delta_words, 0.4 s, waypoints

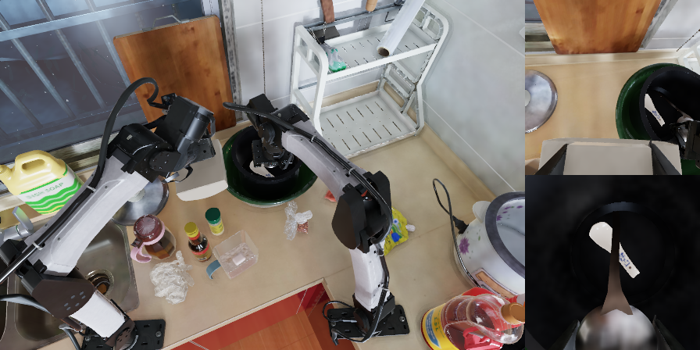R 10 710 520, -8 95 31, 99 3 15, 57. L -171 562 458, -3 71 70, 96 -17 22, 60. Camera 875, -1 83 55, 100 1 0

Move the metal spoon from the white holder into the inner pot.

R right 5 down 14 near 3 tipnear 2 tipright 2 close 7 L right 0 cw 1 close 10
